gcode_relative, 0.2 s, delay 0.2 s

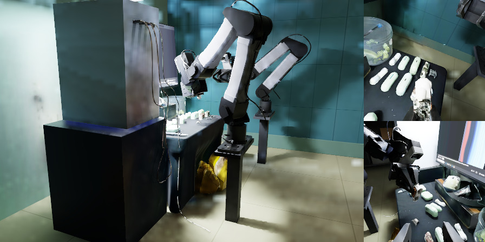R 208 -130 196, 33 94 -1, 94 -33 -2, 36. L 236 57 138, 17 -92 -36, -93 -27 26, 15. Camera -209 1203 270, 40 -89 -21, -91 -41 0

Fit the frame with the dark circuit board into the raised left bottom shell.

T1 G91 G1 X4.9 Y26.5 Z-2.1 A0.2 B-0.5 C4.1 S36.2
T2 G91 G1 X-5.3 Y-0.4 Z8.4 A-4.0 B-4.5 C-4.2 S10.4
